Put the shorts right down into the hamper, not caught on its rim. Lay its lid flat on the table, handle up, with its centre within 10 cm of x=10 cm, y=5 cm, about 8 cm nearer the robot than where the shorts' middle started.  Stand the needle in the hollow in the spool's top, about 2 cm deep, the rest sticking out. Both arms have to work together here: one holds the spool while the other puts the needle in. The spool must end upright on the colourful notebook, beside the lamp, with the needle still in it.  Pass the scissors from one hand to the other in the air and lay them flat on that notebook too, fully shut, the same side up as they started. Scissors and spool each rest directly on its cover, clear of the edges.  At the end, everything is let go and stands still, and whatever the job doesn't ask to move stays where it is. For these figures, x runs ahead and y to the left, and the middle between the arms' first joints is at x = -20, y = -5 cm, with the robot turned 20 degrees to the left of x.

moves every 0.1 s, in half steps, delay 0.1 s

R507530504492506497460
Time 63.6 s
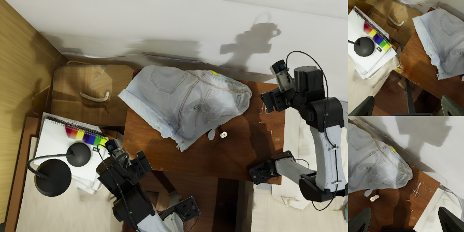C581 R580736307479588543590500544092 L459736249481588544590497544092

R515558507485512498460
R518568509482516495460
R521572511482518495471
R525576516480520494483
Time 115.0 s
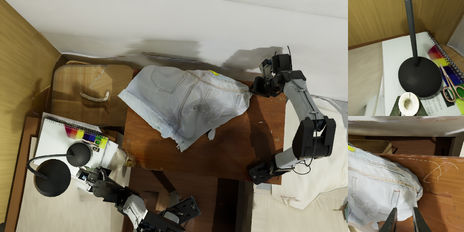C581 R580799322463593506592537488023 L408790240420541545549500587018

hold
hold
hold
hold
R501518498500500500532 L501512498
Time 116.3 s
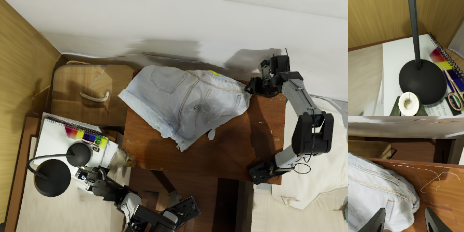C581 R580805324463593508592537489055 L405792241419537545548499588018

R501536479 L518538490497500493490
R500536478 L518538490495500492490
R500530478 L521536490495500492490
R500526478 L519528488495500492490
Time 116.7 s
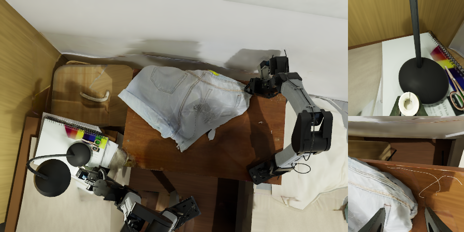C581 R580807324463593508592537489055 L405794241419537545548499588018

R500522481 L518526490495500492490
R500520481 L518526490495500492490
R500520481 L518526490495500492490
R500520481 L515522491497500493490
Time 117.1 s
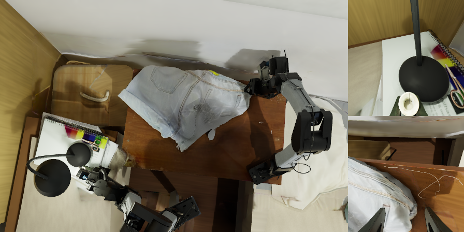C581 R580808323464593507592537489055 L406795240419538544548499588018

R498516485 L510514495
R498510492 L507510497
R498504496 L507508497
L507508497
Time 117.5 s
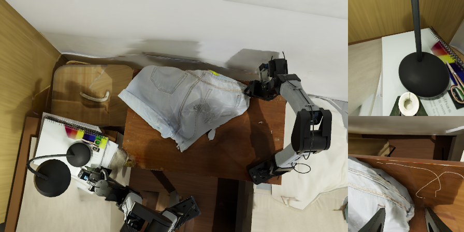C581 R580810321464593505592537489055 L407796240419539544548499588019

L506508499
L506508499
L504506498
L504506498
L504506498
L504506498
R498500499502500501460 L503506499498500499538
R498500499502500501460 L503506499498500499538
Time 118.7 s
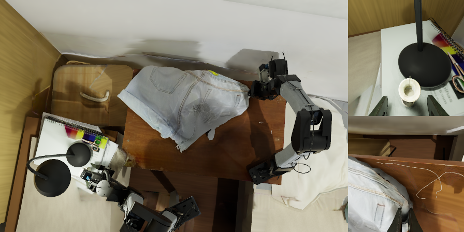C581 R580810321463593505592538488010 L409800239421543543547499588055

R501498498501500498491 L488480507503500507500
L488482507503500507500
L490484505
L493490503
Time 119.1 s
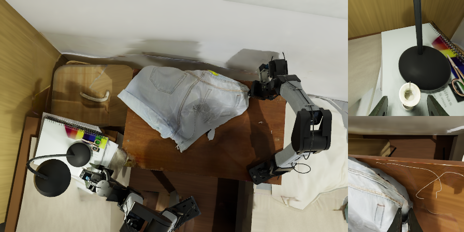C581 R580810321463593506592538488010 L408798239420541543547499588055

L496496502
hold
hold
hold
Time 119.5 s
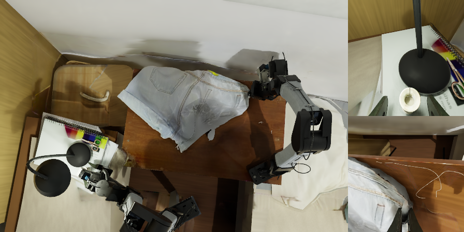C581 R580810321463593506592538488010 L408797239420540544547499588055

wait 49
R506470499501504506491
R513442494502508511491
R511430498505508515491
R510416506512512519491 L521488490
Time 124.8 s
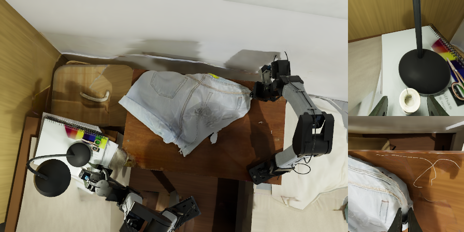C581 R582806319463593505592538487009 L408797239420540544547499588055

R507410507509514523492 L539474480
R508408505508516524492 L553464472
R511392509512520529492 L569450477
R512378508515522533492 L581444485
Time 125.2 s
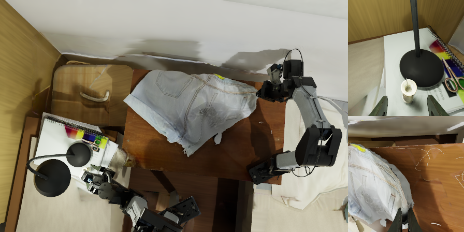C581 R585794317457590509588544484009 L412793237420540544547499588055

R512364508518526535492 L574434526
R510358511521526537492 L558426561503498502500
R505368510520526536492 L528456575502492497500
R502382511518524535492 L499466573504484500500
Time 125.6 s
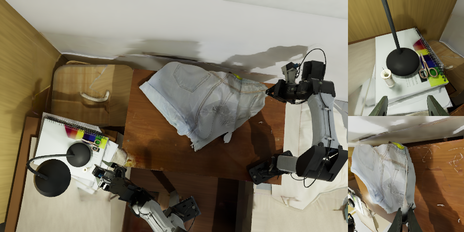C581 R590775315448583520580555479009 L425784244423543547552500586055

R498392511516522534492 L486488567503480499500
R499394509516522534492 L486514562499480494500
R499392509518522535492 L481516564500480496500
R501388510519522533492 L479514567500482496500
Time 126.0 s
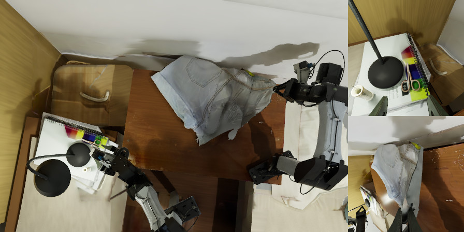C581 R591761314442575531572565477009 L424783258421544543548500588055

R503384514522524533492 L480516568500484496500
R506380516526524531492 L482516569500484496500
R509378515527524532492 L482520569500484496500
R510376514528526530492 L484522570500486496500
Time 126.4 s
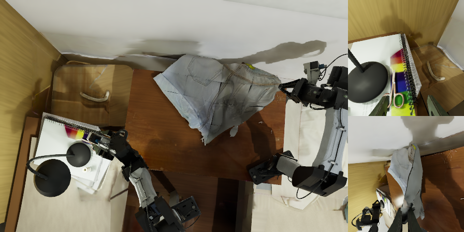C581 R592748314437565542562575476009 L420786272420546538543499590055

R511378512528524527492 L484522570500486496500
R512378510529524525492 L485522571499486494500
R514378511529522525492 L485520571499486494500
R511380509528522527492 L484520573500486496500
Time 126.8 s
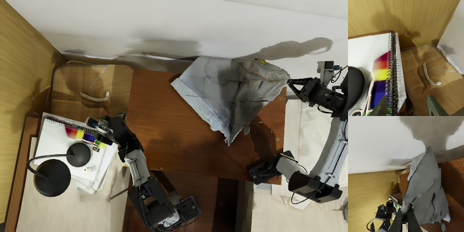C581 R594734314437554556552583478009 L417790286420549534539499592055

R507376507528520530492 L484520573500486496500
R503372502530518531492 L485524571500488496500
R503364499533516530492 L485528571502488494500
R503364495532514528492 L485530571502488494500
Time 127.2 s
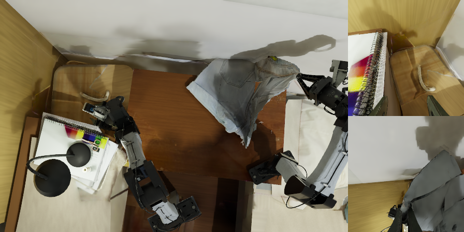C581 R597721316441542569540589481009 L414794299420552530534499594055

R504364493533514526492 L483538567503488492500
R507366493534516521492 L483546565504488490500
R511368490533518519492 L483552560504488490500
R514374490530520517492 L483562553506488487500
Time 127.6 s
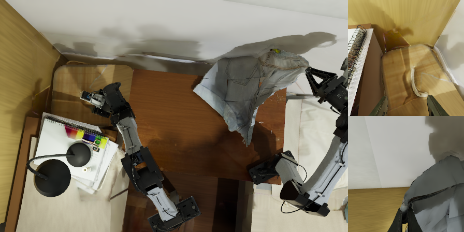C581 R597706316442524578526596490009 L410800312421556527530496595055

R520376491530522517492 L484568547507490485500
R523376493530524512492 L485574542510492485500
R522404495525524506492 L483582534512494481500
R523434498518522497492 L482590524511494479500
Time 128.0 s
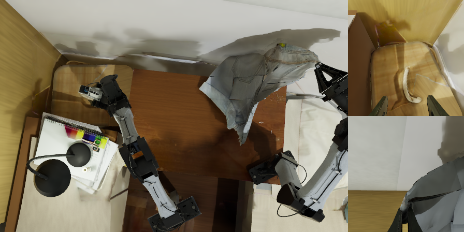C581 R597692315443509582513599498009 L406810321424559526525491596055

R525454502516520494492 L481594519512494477500
R527462506515520491492 L475596506512494477500
R526466507514518490492 L474598500513494475500
R514472500509510496492 L478594498512496477500
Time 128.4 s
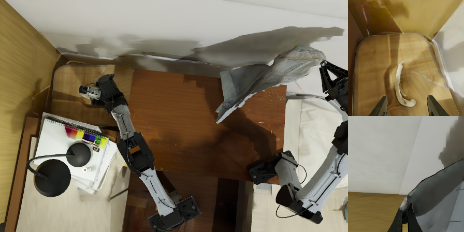C581 R599687315450506586515599503009 L403823325429564528522482596055

R498480496 L487570499511498483500
R495492497498496506492 L491558499510498485500
R493496496497496505492 L491546504510498488500
R495496497497496505492 L489544502510498488500
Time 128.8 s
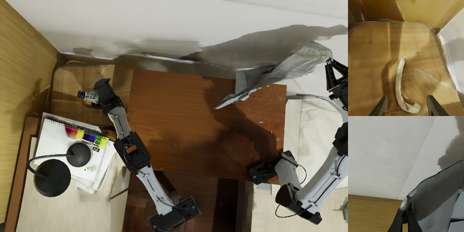C581 R601685315453503588518598506009 L401834324434569530518476595055

R496502500497496505492 L489546498508498488500
R497506501497496505492 L492542495505498489500
R497506501 L493536496504498490500
R497506501 L493532496504498493500
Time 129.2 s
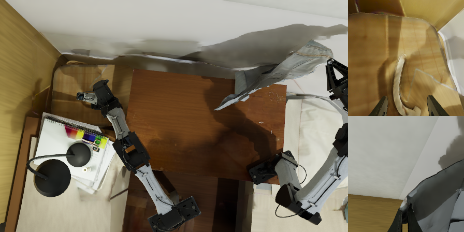C581 R600684315453503588517598506009 L399839325436570532516472594055

R499506502 L493530496503498492500
R501506503 L494532494503498492500
R502506504 L493532493503498492500
R502506504 L496528491500498493500
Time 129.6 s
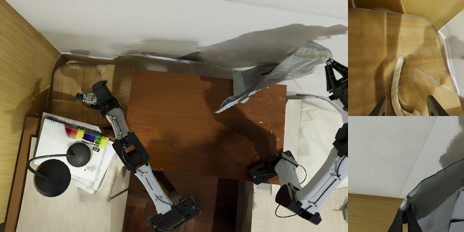C581 R600684314452503588516599506009 L399841326437570534516469594055

R502506504 L498524492
R502506504 L499518490
R502506504 L501518491
R502506504 L499518490
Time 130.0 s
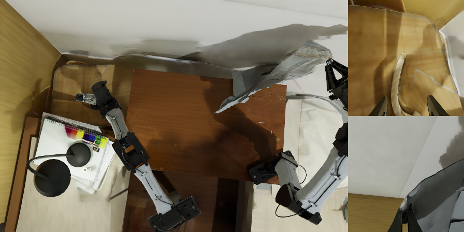C581 R600684315452503588516599505009 L398843326438571534515468594055

R502504501 L499518490
L499516490
L500512493
L500506496
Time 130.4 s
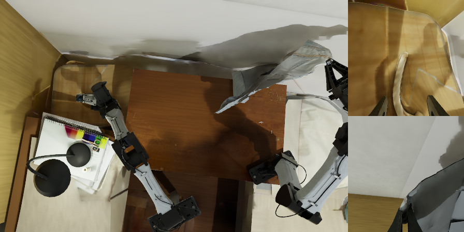C581 R600684315452503588515599505009 L398844325439572533514468594055

hold
hold
hold
L500526500499500497480
L500546500500500496480
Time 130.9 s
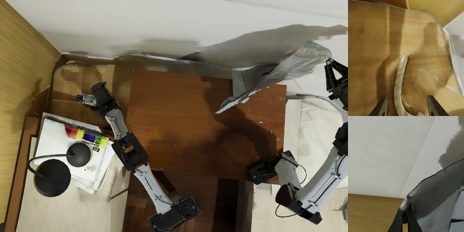C581 R600684315452503588515599505009 L398845325439572533514468594050

L501550498499500494491
L502550494499498494500
L498536499
L495520504
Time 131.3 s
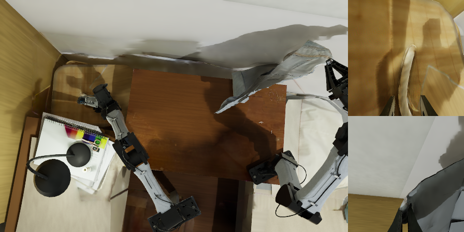C581 R600684315452503588515599505009 L399854324441574532513469594036

L495516504501500498500
L495514504
L496514502
L497510501
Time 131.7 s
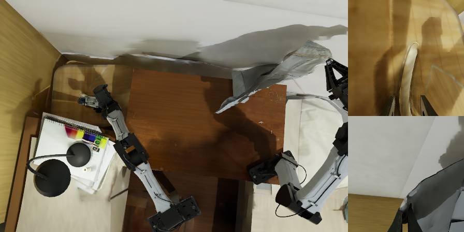C581 R600684315452503588515599505009 L398857324442575532512469594036

L497510501
L496510502
L496514502
L498518499
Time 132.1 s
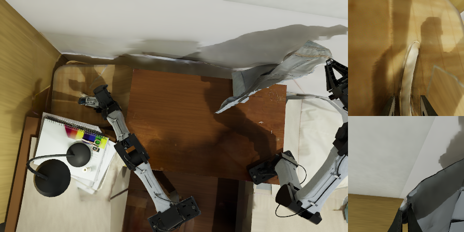C581 R600684315452503588515599505009 L398859325442574533512468594036

L500516496
L504516493
L504518490
L504516490
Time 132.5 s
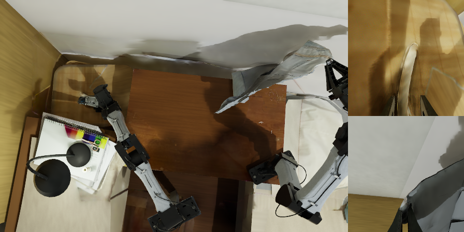C581 R600684315452503588515599505009 L397859325441574533512467594036

L504518490
L505518492
L505518492
L504516493
L504516493
L504516493
L504516493
L504514493498498499464
L504516493498500499464
L506508499498500499487
L506508499499500497487
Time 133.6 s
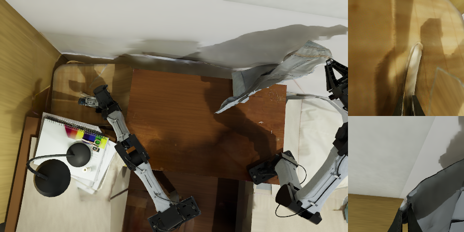C581 R600684315452503588515599505009 L397859324441574532512468594014

L506506499499502497487
L506508499
L506508499
L506508499
L506508499
L506506499
L504508498
L506508499
L506508499
L506502499
L506496499500502500490
L507486500
L510476499499502502490
L512460500498504503490
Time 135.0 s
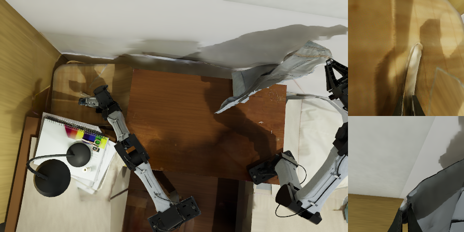C581 R600684315452503588515599505009 L397859324440573533512468594014

L514444504497506505490
L516420512498510511490
L517394522500514519490
L510366533504518531490
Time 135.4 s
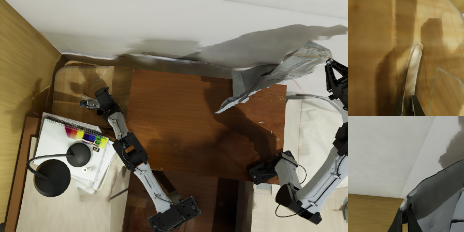C581 R600684315452503588515599505009 L399859321441574532512470594014

L503336547511522542490
L496338554511518538490
L500500500500500500490
L500500500500500500490
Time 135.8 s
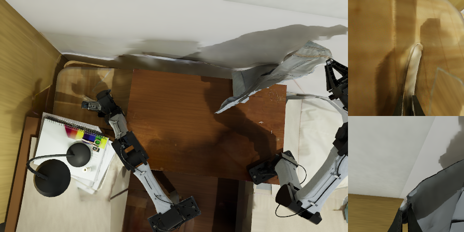C581 R600684315452503588515599505009 L400859319440573532516471594014

L513516494
L515516491
L515514491
L517512492
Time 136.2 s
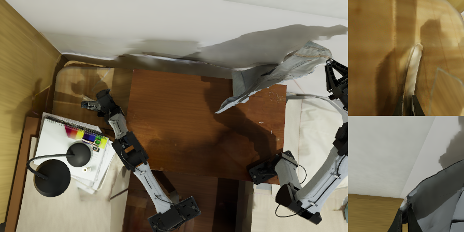C581 R600684315452503588515599505009 L399859320439572532515471594013

L516510489
L516508489495502497490
L517506492495502497490
L517504492496502495490
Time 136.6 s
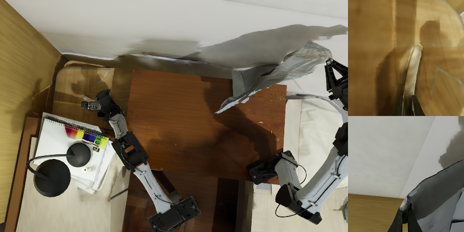C581 R600684315452503588515599505009 L399859320439572533516470594013

L516502494496502495490
L516502494496502495490
L515500495496502495490
L515500495496502495490
L512492500
L510484504498504496490
L509474513500506496490
L509464523502510497490
L508452531505512496490
L509442539508514498490
L510426547509516501490
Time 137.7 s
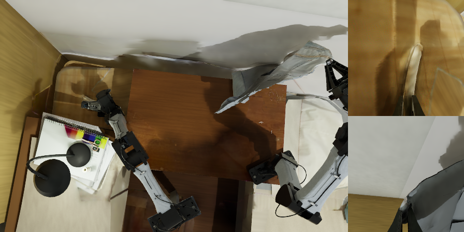C581 R600684315452503588515599505009 L399859320439572533516471594013

L512412552511518502490
L512396552512518508490
L509380553512518510490
L508366555514516516490
L501366558516514515490
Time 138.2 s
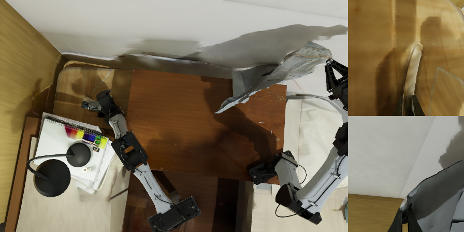C581 R600684315452503588515599505009 L401859318441574533518473594013

L498368563516512515490
L494368565518510516490
L494368565518510516490
L494368565518508516490
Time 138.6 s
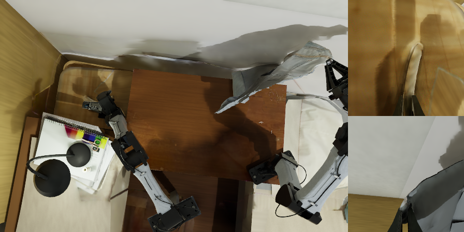C581 R600684315452503588515599505009 L402859318442575533520473594013

L492368564518508516490
L491370563521506516490
L487358561521504518490
L483356549520502525490
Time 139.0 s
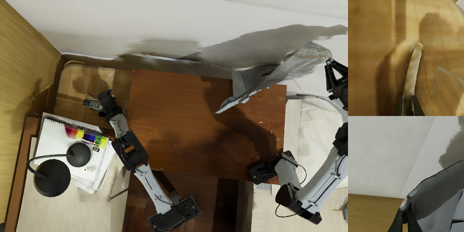C581 R600684315452503588515599505009 L404855321443574536524473593013

L476364530518500528490
L466398509512494522490
L461428494508490514490
L461448490505488510490
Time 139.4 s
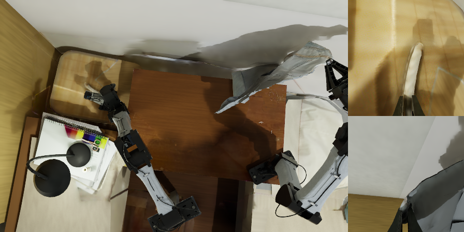C581 R600684315452503588515599505009 L406843327439566544532469590013

L462450492506490509490
L462444497509490508490
L461442499509490508490
L468444501509492508490
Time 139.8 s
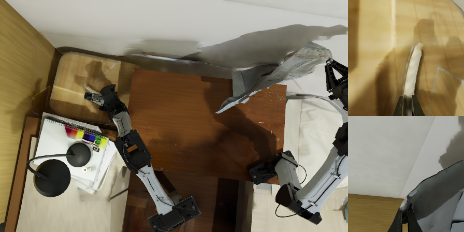C581 R600684315452503588515599505009 L406843326438566543532471590013

L471452501507492507490
L477468499507494504490
L488490497
L498508496
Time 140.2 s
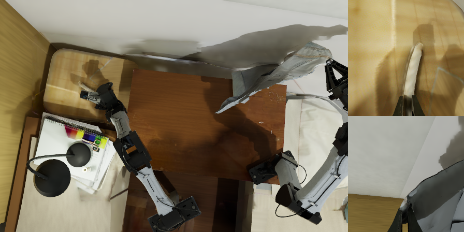C581 R600684315452503588515599505009 L402836327434562543530469590013

L504512500
L506512502
L506512502
L506512502
L506510502
L506510502
L504510500
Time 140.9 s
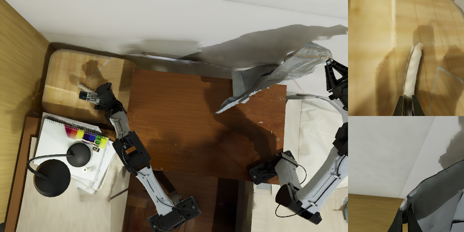C581 R600684315452503588515599505009 L401835327434561543529468590013

L503510499
L503510499
L503510499
L503510499
L503510499
L503510499
L501508498
L498502496502500504490
L493494496505502508490
L493486493508504514490
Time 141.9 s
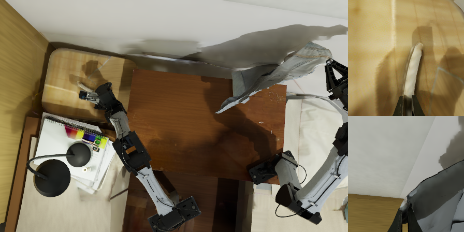C581 R600684315452503588515599505009 L401834328433559545530466589013

L494484487505504518490
L492470490508504521490
L486454496511504524490
L483436504516504527490
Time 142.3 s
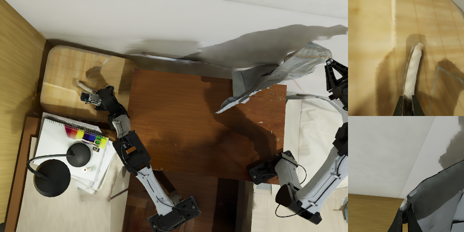C581 R600684315452503588515599505009 L401833328430549551536462585013

L480430509518504528490
L484420511519506526490
L488416511518510523490
L494414501512508522490
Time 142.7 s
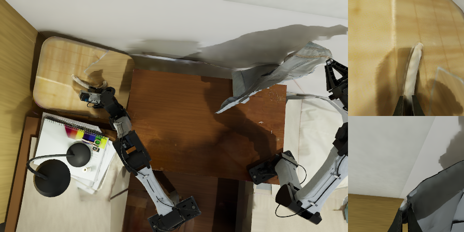C581 R600684315452503588515599505009 L399824331425531559544456578013

L498402499509508523490
L496382495507504523490
L494366494507504526490
L492352495507502523490
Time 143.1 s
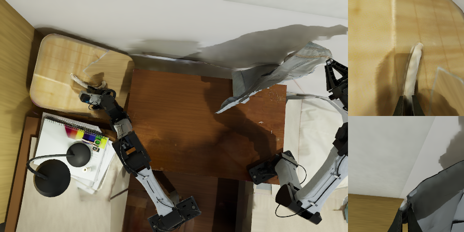C581 R600684315452503588515599505009 L399817330425522562549457576013

L493348493505500522490
L494348491504496517490
L496352488501494513490
L499362483500492507490
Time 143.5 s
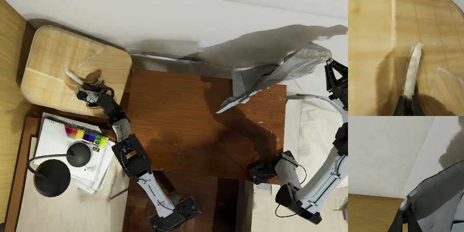C581 R600684315452503588515599505009 L399801330424516563553460575013

L503368481501492506490
L510378478501492503490
L514386474500492500490
L521394475499494497490
